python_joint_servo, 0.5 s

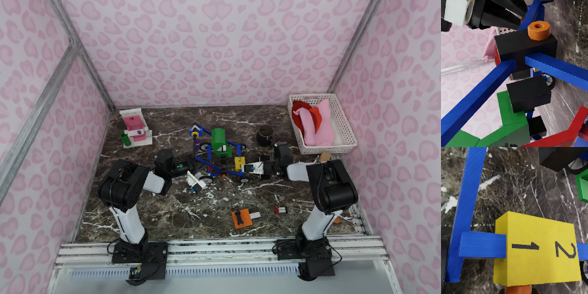R joints 12 98 39 9 -38 -77, 337 -127 46, 36 71 -61, 86 -1 51, 16. L joints -19 104 31 59 49 111, 328 57 116, 35 -92 -16, 9 21 -97, 0. Camera -178 11 986, 55 -1 -83, -2 -100 0
right.servo_j([0.203, 1.716, 0.676, 0.162, -0.660, -1.339])
right.gripper.move(0.016)
left.servo_j([-0.334, 1.824, 0.545, 1.031, 0.864, 1.933])
left.gripper.move(0.000)

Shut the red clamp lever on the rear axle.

right.gripper.move(0.000)
left.servo_j([-0.308, 1.838, 0.522, 0.951, 0.870, 1.955])
